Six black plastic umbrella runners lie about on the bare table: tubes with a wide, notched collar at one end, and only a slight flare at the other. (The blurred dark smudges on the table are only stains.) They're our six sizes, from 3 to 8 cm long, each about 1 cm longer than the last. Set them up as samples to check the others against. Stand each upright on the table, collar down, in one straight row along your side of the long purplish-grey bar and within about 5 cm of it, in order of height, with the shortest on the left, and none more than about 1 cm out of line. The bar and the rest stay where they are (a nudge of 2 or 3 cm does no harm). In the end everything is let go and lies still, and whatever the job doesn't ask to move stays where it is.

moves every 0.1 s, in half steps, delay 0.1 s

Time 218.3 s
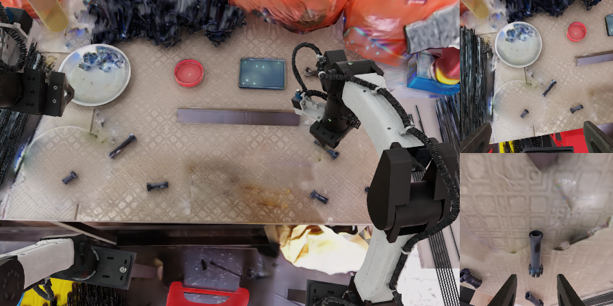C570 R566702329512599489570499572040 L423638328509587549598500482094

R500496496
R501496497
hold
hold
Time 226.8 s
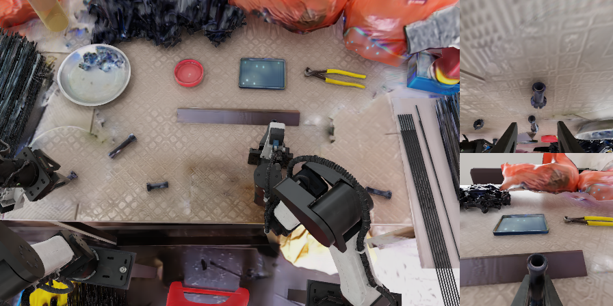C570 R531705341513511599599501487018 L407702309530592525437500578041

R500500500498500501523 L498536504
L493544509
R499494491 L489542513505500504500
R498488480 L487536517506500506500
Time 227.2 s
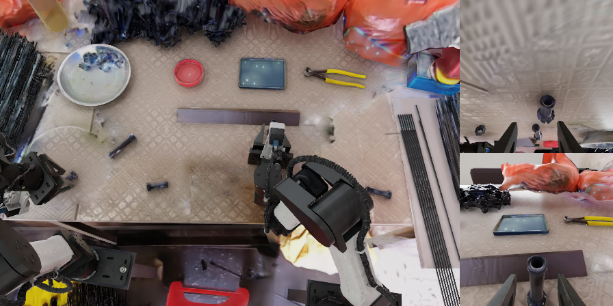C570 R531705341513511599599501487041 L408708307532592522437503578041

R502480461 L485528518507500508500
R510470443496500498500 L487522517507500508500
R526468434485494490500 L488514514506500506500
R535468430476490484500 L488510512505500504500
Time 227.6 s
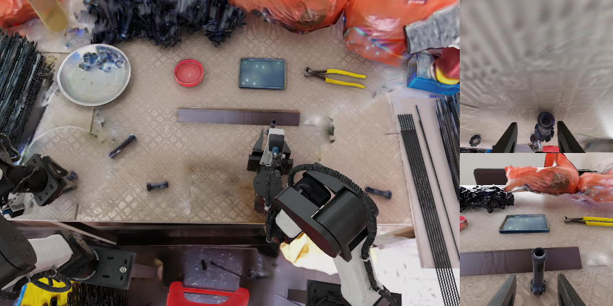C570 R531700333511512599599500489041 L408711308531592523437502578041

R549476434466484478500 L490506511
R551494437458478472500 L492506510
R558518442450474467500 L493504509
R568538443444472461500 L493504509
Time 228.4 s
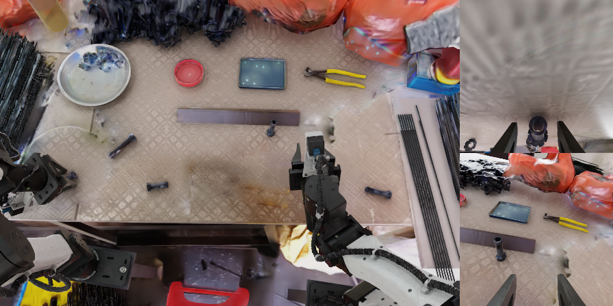C570 R552686320501537593598480506041 L407712309530592525437499578018

R569568440430460458500 L500500500500500500482
R566550447435458462500 L500500500500500500488
R560536448440456466500 L504482500499504503488
R559532446442456469500 L508466502499508505488
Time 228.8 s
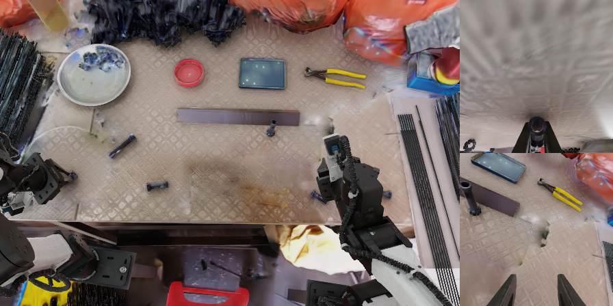C570 R567691314502561579591466524041 L406712310530592525437499578013

R556532446442456474500 L525448506496520516490
R556528446443456476500 L539430511495530526490
R548532448443456476500 L553430515493534532490
R541532448444456477500 L557442510492530533490
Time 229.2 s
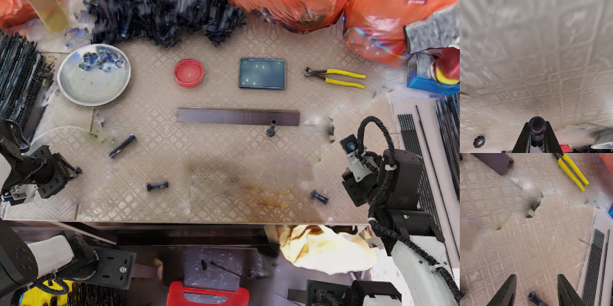C570 R578692311503576565582461541041 L412707312526594522449494586013

R533530450446458479500 L560458504488528535490
R531526454446460479500 L559466505490526538490
R527522456447464481500 L556468511494526541490
R527522456447466478500 L552468518499524540490
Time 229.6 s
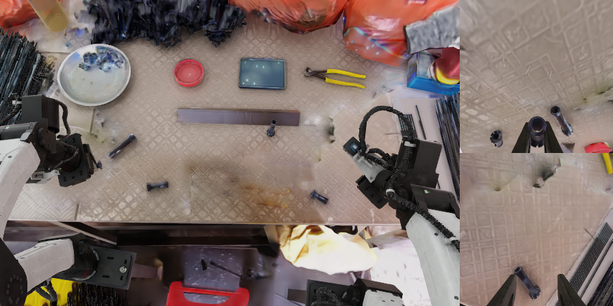C570 R586694308505589544566464566041 L427702314513598513475491596013

R529522455446470476500 L551474519501524541490
R529522455445472475500 L551480519500524542490
R526520454445474475500 L552484520502524543490
R523518453444474473500 L552484525505524544490
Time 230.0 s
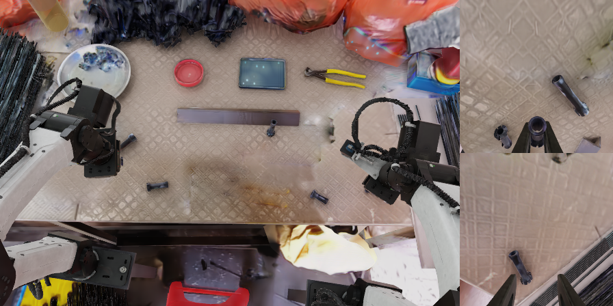C570 R590696307512595527553470580041 L440701317499599512498488599013

R516518453442472474500 L551482528508526544490
R516518453442472474500 L551482528510526543490
R516518453442474474500 L550482529512528544490
R518516452441474472500 L550482529512528544490
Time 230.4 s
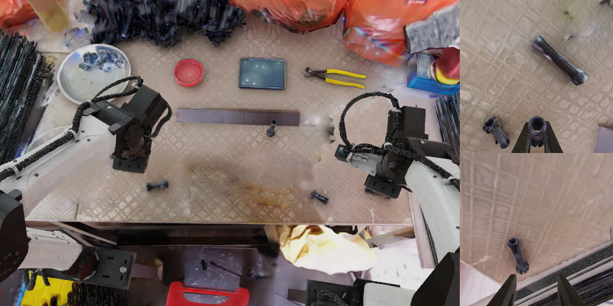C570 R592699306523597510539481590041 L453701320484597517519486597013

R514516454450480479500 L548482530515530545490
R513514455459486485500 L550480533516530546490
R508508455470492492500 L548480534518532545490
R505502462475494497500 L549480536520532546490
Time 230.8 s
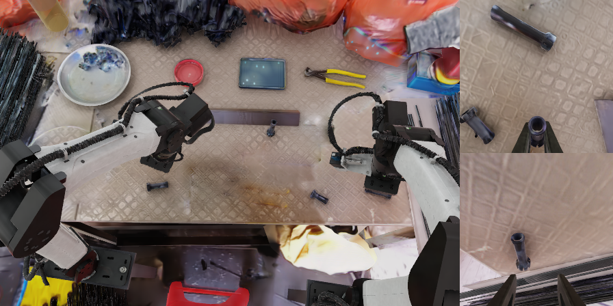C570 R594701305531595500531490595041 L463702324473593525537486592013

R502500464478496499500 L546480538520534546490
R500502465478496499500 L545480541522534548490
R500502465479496501500 L538480545523536547490
R497502464479498501500 L532480546524538548490
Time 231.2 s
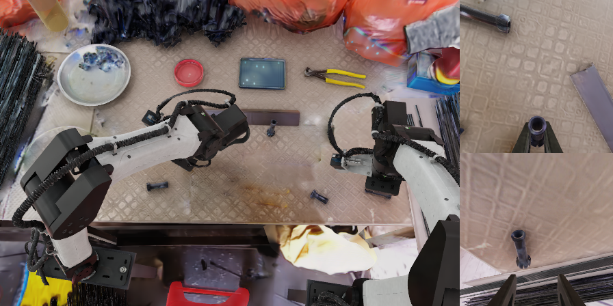C570 R595701305533594498530491595041 L476703329463584540555485582013

R497502467480498502500 L513480548526540547490
R498502473484498500500 L501482556529540548490
R499500479488500500500 L493484555531540544490
R499500487493500500500 L489494551534540545490
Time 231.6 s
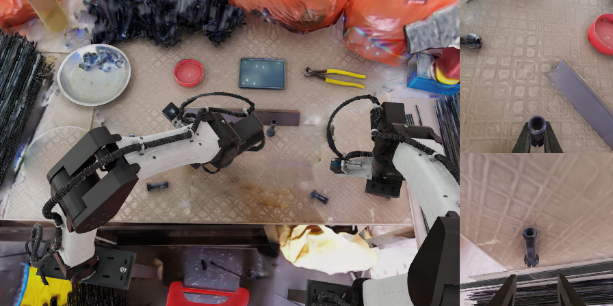C570 R594701301533594492529498596041 L478703335457572555571489569013

R499498494 L488500542536540544490
L497498541538542540490
L506490538542540535490
L514482538547540532490
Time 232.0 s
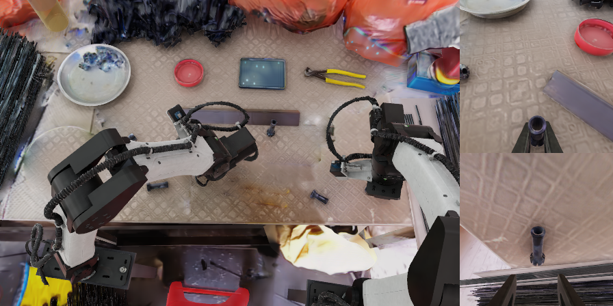C570 R594701300533594490529500596041 L473709338457557570585499553013

L520472537547532523490
L520476530537526515490
L523482526524516505490
L520488521516508500490
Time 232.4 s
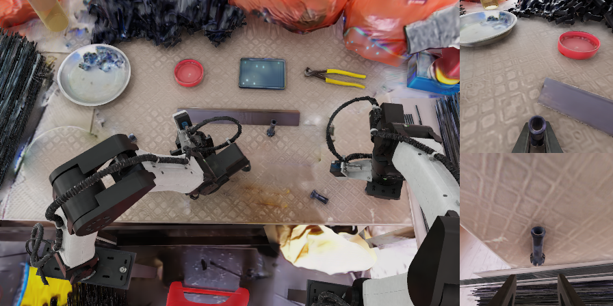C570 R594701300533594490529500596041 L473710341463539584592503539013

L517488518512504497490
L510496513509502499490
L504504507505500501490
L501504506
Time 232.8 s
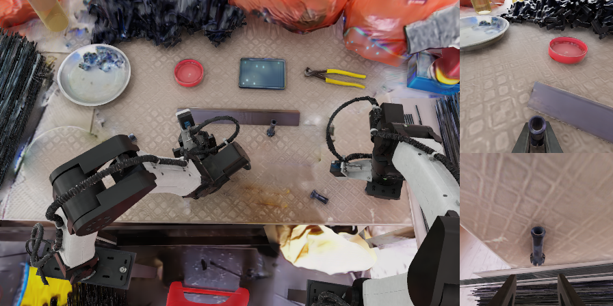C570 R594701300533594490529500596041 L476709342466538586593500537013

L500502504
L500498504
L502498503
L500498504
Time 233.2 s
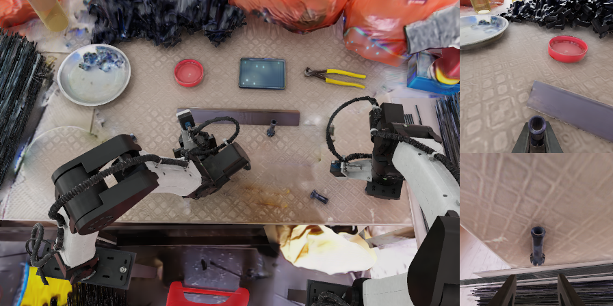C570 R594701300533594490529500596041 L476710342466537586593500537013

hold
L500498504
hold
hold
hold
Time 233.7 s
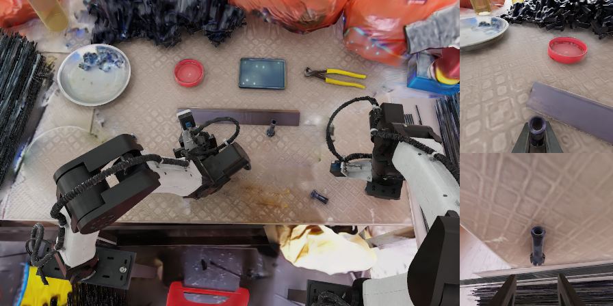C570 R594701300533594490529500596041 L476710342465536587593500537013

hold
hold
R500512500 L500498500500500500530
R500524500 L501498502500500500530
R500538500 L501498502500500500523
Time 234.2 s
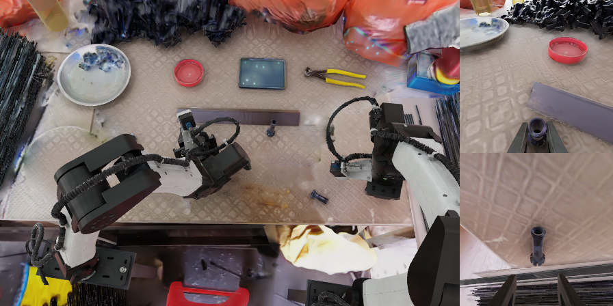C570 R594702301533594490529500596041 L476710342465536587593500537041

R502550499
R501554495 L505492492
R501548497 L507488484
R502538499 L509482476
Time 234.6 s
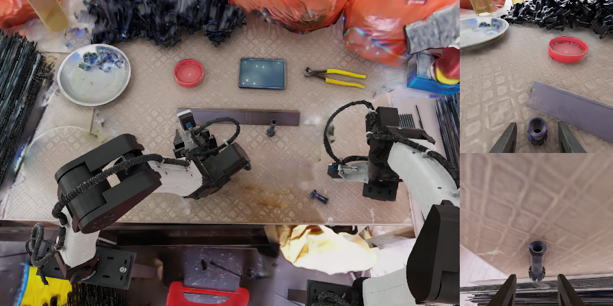C570 R594708301533594489529501596041 L476710342465536586593501537042

R502530499 L511476468
R501524497 L509470464499502498500
R500518493 L505466465497502499500
R499516491 L502460464489510504500
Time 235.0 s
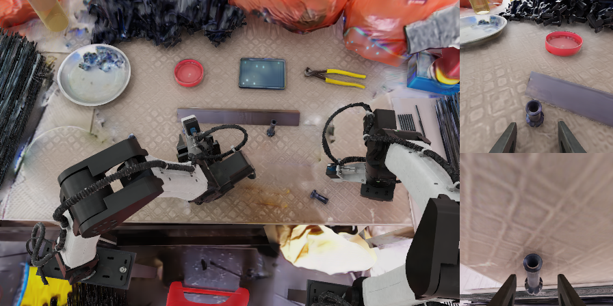C570 R594710302533594491529499596041 L478710338466538586594504535042

R501514490 L503454463479520508500
R500514488 L505456462471528510500
R500514488 L499468456463532515500
R501512490 L495482452458536523500
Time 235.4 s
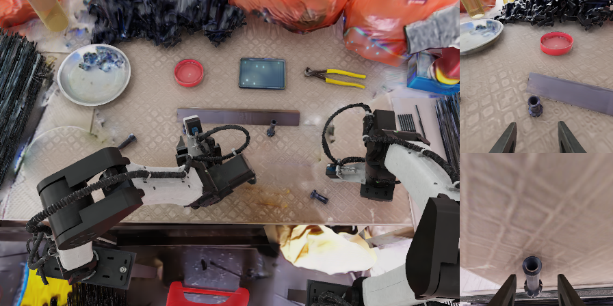C570 R594711301533594490529500596041 L479703334473544586596509526042

R501506497 L493490449454538525500
R501502502501500502460 L489492446453540526500
R500500500501500502460 L489492446453540526500
R502500499500500500480 L486492445453540526500
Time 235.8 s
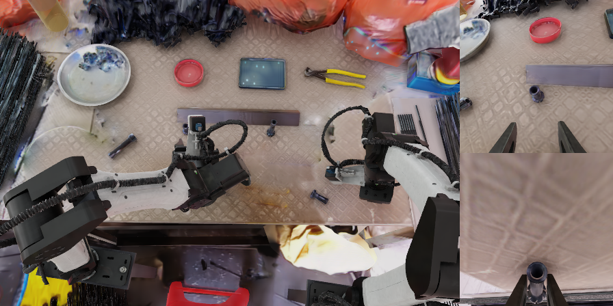C570 R594711301533594491529499596013 L479700329481557580597523506042

R501500497500500500487 L481494444453540526500
R497484499502502503487 L479494445452540524500
R493466500506502506487 L475492447452540522500
R470446509514508515490 L475492450454538520500
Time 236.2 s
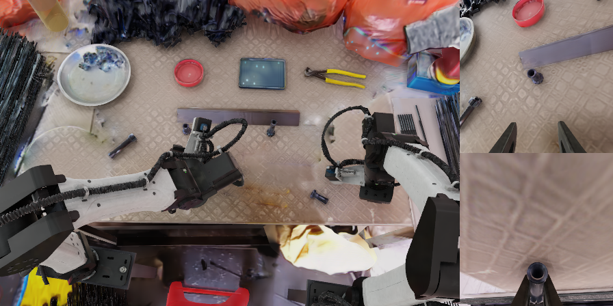C570 R594711301533594491529499596013 L478700323486569571593533486042

R449426516523512523490 L472490454456536519500
R450430518522514524490 L479490461464528514500
R433438524522514524490 L482488466468526510500
R418450523518514526490 L487484470471524506500
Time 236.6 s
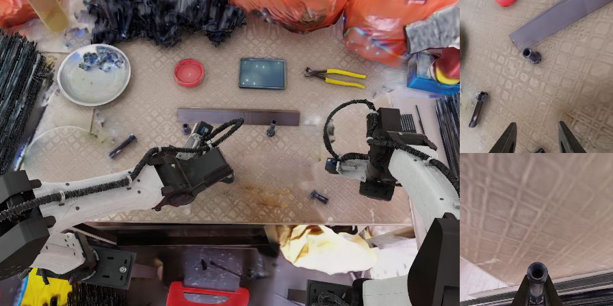C570 R590704304526596500533491594013 L474700318487580558584540463042

R403452525520516530490 L485482472471524506500
R425454519517514525490 L491482477478520502500
R424456525520516525490 L490482476476520503500
R419460528521518527490 L489482474474520504500
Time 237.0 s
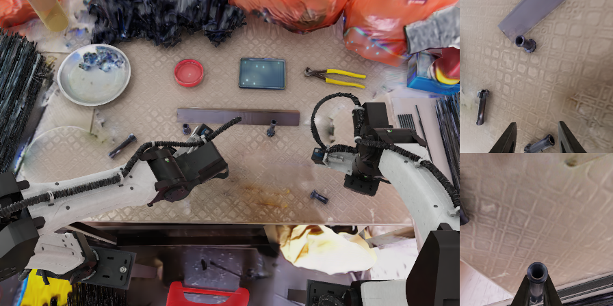C570 R579702307518598506538488592013 L471700316487585550577540451042

R402460535525518530490 L485480472473522505500
R422460533522516524490 L490480476479518501500
R421458543527518526490 L488482472477518500500
R415458553533518527490 L486484473475520501500
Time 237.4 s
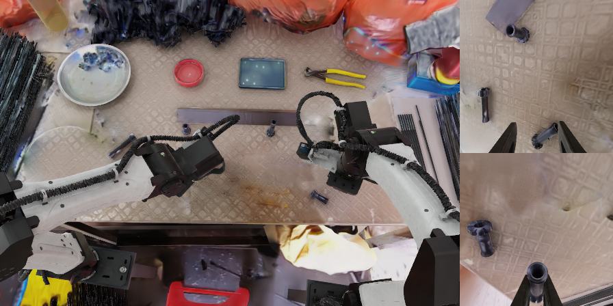C570 R569701308510599508545488589013 L469699313486589543570539441042

R400460560537518531490 L485484472472520503500
R416460555533516527490 L489482474478516502500
R417460556532518530490 L491484473478518502500
R413462557533518532490 L487486470474520504500
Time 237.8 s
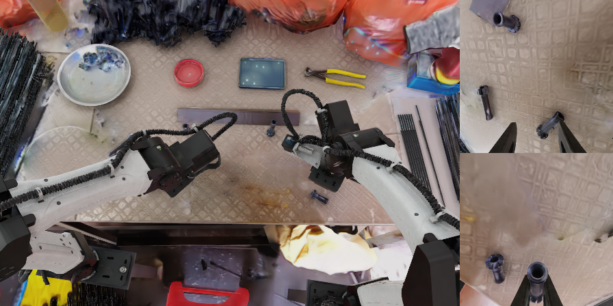C570 R558701311504599517551484585013 L467699312485592535563537432042

R397462562537518534490 L484488470470522504500
R413464554532514530490 L488488472475516501500
R413466554530516531490 L490492471474518504500
R412470555529518534490 L489496469471520506500
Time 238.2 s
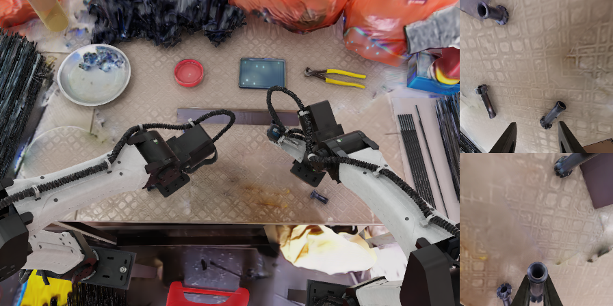C570 R547699317496596528557479579013 L465698310483594528555533423042

R404472557532516534490 L487496470467522508500
R399478561534518538490 L484502470462524511500
R398484563536522541490 L484508465458528516500
R421486552529518534490 L487506466463524513500
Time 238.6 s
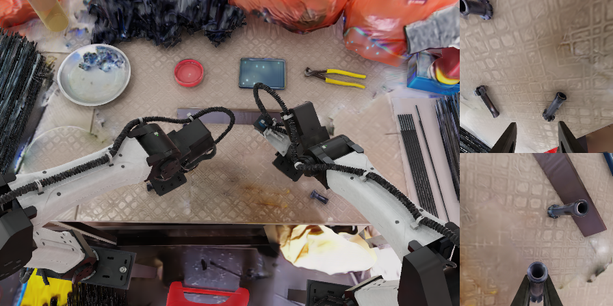C570 R535698322487590541565477572013 L463699309479596519544527414042

R426480556533520536490 L487506466461526512500
R428474562538522540490 L484504465457526514500
R426474567543524544490 L485508467454530516500
R429474568547524547490 L487510466450532518500
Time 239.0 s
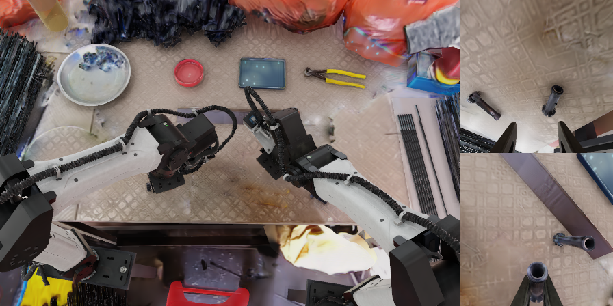C570 R527700325480584550573478565013 L462700309474596510532519407042

R443472572549526547490 L486510464457524514500
R452466575552526548490 L487508466466516509500
R460462573553526550490 L487500466475508505500
R463456571556526551490 L489496469480502502500
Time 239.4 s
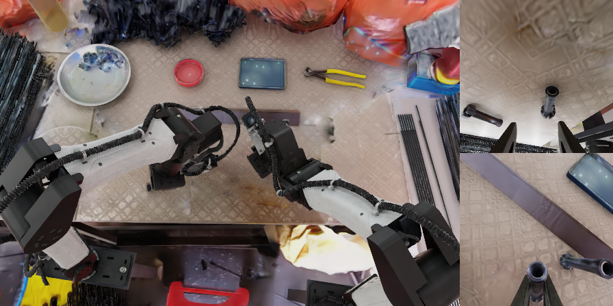C570 R522705331475571566584482552013 L461703308467594501518507402042

R467454562557526552490 L490494471484500500500
R469456553557526552490 L491494473484498500500
R475460540554524552490 L491494473484498500500
R480466533550524549490 L491494473484496500500
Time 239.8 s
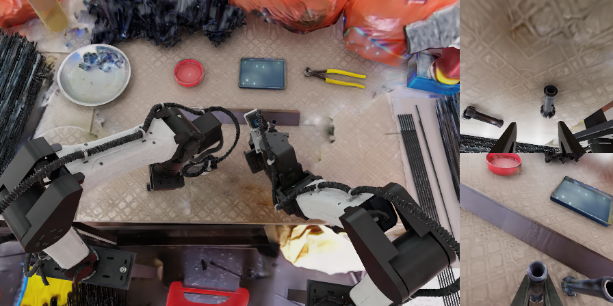C570 R519706337472549582592488538013 L461703307467594500516505402042

R485472525541520541490 L492494475487496501500
R488478519532516534490 L494494482491498501500
R491482512522510524490 L498496489
R493488509515504517490 L500498496
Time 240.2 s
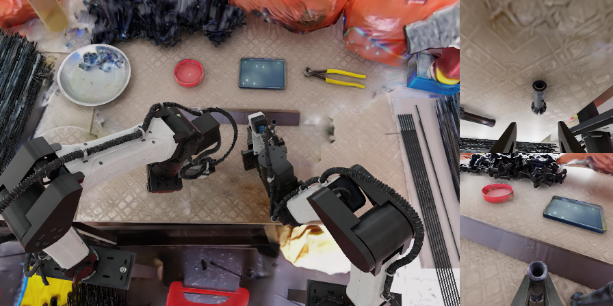C570 R518706340474533591596497529013 L460703304466594494518500402042

R493494504510502513490
R493498504508500509490
R492498502507500508490
R494498501504500507490
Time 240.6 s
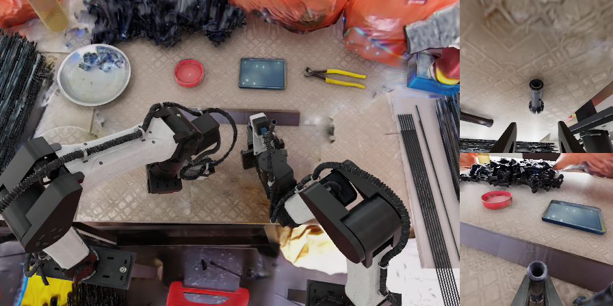C570 R518706341474529592596499528013 L460703304466594493518499402042

R494498501503500505490
R493498500
R493498500
R494498501
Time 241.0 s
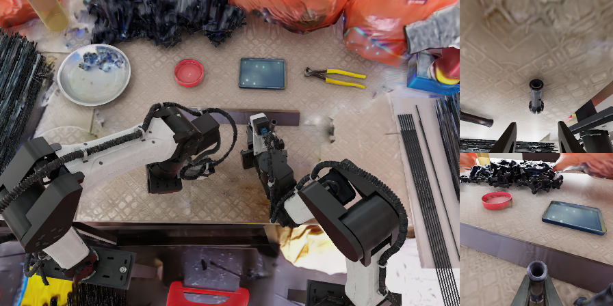C570 R518706341474528592596499528013 L460703304466594493518499402042

R496498500
R495498499
R495498499
R495498499
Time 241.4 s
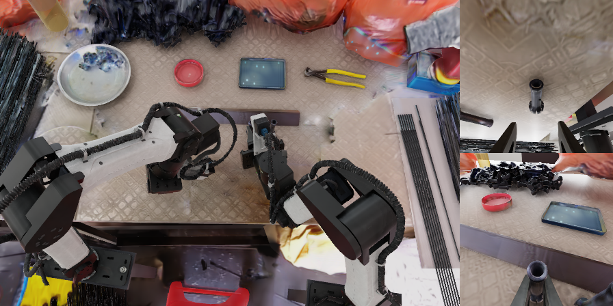C570 R518706341474527593596500527013 L460703304466594493518499402042

R496498500
R496498500
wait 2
R497498499500498500529 L499510503
R497498499501498502529 L498524501
R498498501501500502523 L498536501
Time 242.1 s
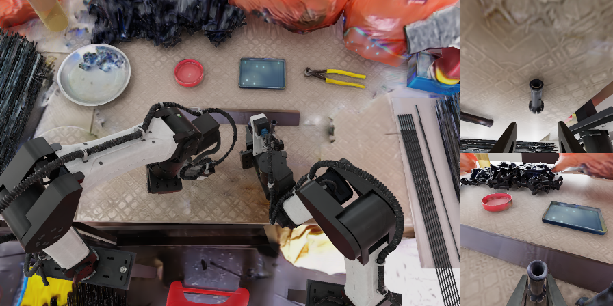C570 R517706341474528592596500527040 L460703304467594493518499402042

R499496503 L497550499
R503488493 L498552501
R507482484 L501552502
R510476473 L501546502
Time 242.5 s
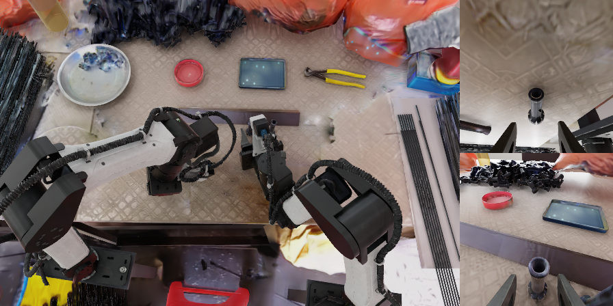C570 R517708340474529592596500528041 L460707304468594494518500402042

R514464468 L498542501
R515446470503506510500 L497534499
R517438474502512515500 L496530498
R521444473494524522500 L493526497
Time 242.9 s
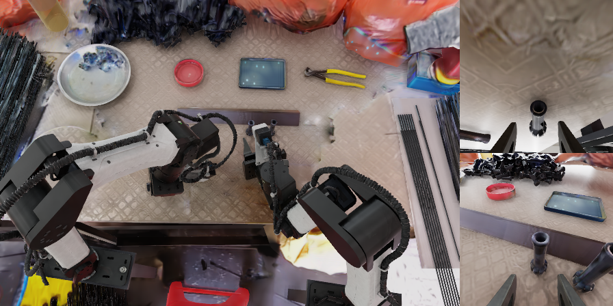C570 R519707334473531591596501528041 L461709305468595495518501402042

R528460469485532525500 L492524495
R534472468477538528500 L491524493496502505500
R543480467472542531500 L492524495496502505500
R549488466469544530500 L492520495
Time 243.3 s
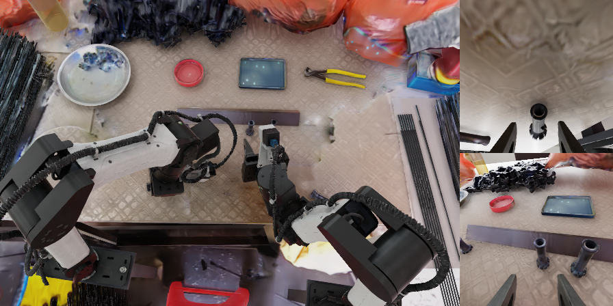C570 R519699329479534592597518516041 L460711304468594494518500402042

R552494462468544528500 L497510499
R552496462468542528500 L498504501500500500460
R550494463468542528500 L501500502500500500460
R549490466471544529500 L498500501500500500480
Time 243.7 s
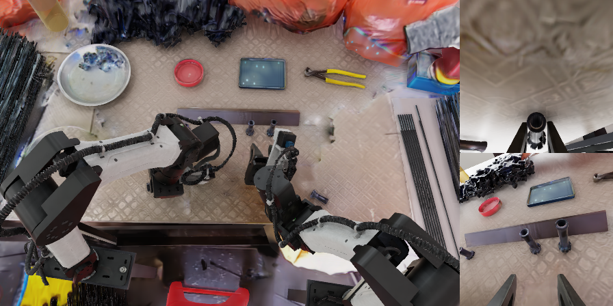C570 R524699323488546588594534495041 L460712304467594494517500402013

R548486467471544529500 L498500501500500500488
R547482470472544531500 L501484502502498499488
R550482468474542530500 L504466502504496495488
R552484466473542528500 L515446510514490485490
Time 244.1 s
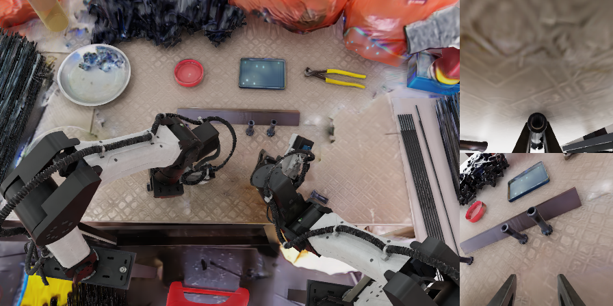C570 R529698318495557582584546473041 L460712304467594494517499401013

R552486466471542529500 L525428515524484474490
R550486468471540529500 L541418526530478464490
R553486468470540532500 L554422533532474460490
R555488467469540530500 L566440540534472459490
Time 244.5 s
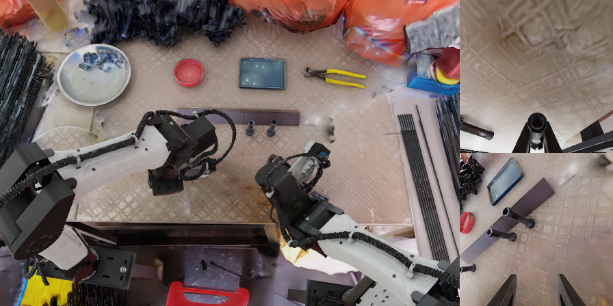C570 R534697313500568574570553452041 L463705307478597503523508403013

R554488465470540532500 L579452546535470453490
R552488466470538532500 L591456551537470450490
R551488465470538532500 L598458555540470446490
R549488466470538532500 L603462555539472444490
